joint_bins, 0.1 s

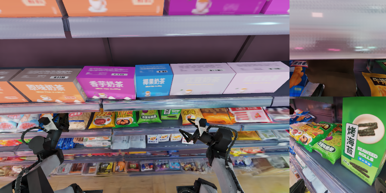R joints -24 58 25 20 -69 -12, 293 -269 129, 70 71 -8, 71 -71 -1, 93. L joints 32 78 26 65 36 -9, 362 423 172, 98 -8 19, -8 -100 1, 39. Camera -42 -26 731, 69 -3 -73, -4 -100 0

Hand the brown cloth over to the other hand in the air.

128 128 128 127 128 127 255 128 127 128 128 128 128 92
